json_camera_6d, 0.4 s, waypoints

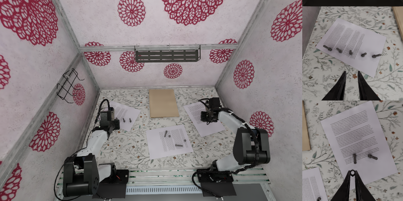R 388 130 914, 4 26 96, 100 8 -6, 12. L -256 156 886, -3 -1 100, 100 -7 3, 27. Camera 880, -1 -63 -77
{"right": {"position": [0.388, 0.130, 0.914], "rotation": [0.090, -0.961, 0.260, 0.995, 0.077, -0.062], "gripper": 0.012}, "left": {"position": [-0.256, 0.156, 0.886], "rotation": [-0.065, -0.998, -0.016, 0.997, -0.065, 0.027], "gripper": 0.027}}

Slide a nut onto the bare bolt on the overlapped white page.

{"right": {"position": [0.387, 0.149, 0.932], "rotation": [0.087, -0.968, 0.235, 0.995, 0.073, -0.066], "gripper": 0.000}, "left": {"position": [-0.256, 0.155, 0.885], "rotation": [-0.065, -0.998, -0.021, 0.997, -0.066, 0.033], "gripper": 0.028}}
